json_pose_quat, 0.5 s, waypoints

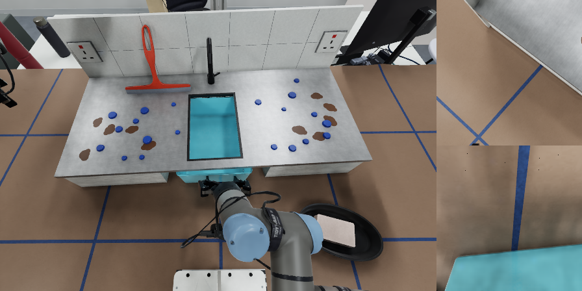R 377 -9 76, 65 13 -75, -3 99 14, 87. L 580 611 259, 7 8 -99, -78 -62 -11, 87. Camera 154 -2 700, 49 0 -87, -2 -100 -1
{"right": {"position": [0.377, -0.009, 0.076], "rotation": [0.345, 0.010, 0.936, 0.071], "gripper": 0.087}, "left": {"position": [0.580, 0.611, 0.259], "rotation": [0.051, -0.900, 0.432, -0.016], "gripper": 0.087}}

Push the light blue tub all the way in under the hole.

{"right": {"position": [0.408, -0.009, 0.077], "rotation": [0.380, 0.012, 0.922, 0.070]}, "left": {"position": [0.595, 0.576, 0.264], "rotation": [0.060, -0.853, 0.518, -0.017]}}
